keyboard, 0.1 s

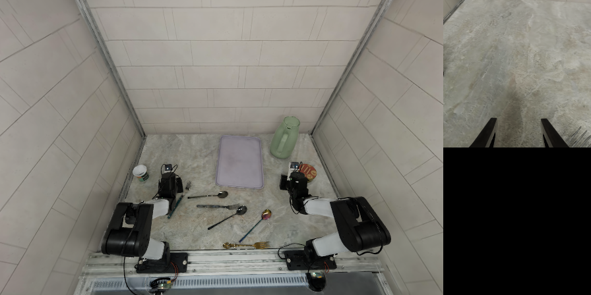R 350 820 500, 9 49 87, -100 1 10, 47. L -243 834 479, -14 58 80, 99 1 17, 45. Camera 891, 1 76 65, 100 -1 0

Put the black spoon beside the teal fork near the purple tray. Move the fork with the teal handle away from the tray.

R> a18 r3 s17 k3 e3 j2 x7 L> d4 r4 s13 k4 e3 x10
